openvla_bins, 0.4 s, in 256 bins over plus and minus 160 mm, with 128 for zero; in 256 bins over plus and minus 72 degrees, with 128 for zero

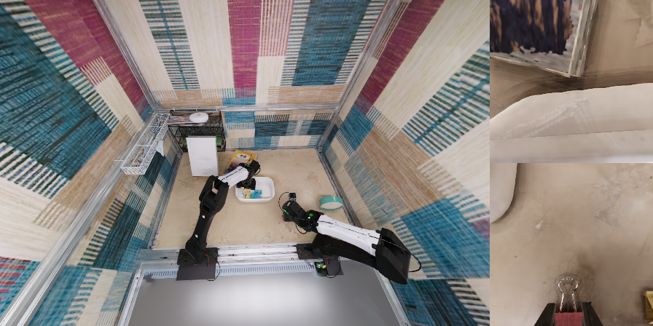R 250 279 855, -6 7 100, 100 0 6, 19. L 9 164 992, -2 50 87, 99 12 -5, 71. Camera 901, -2 -63 -78

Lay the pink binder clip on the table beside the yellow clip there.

128 128 128 129 128 128 28 128 128 128 128 128 128 196
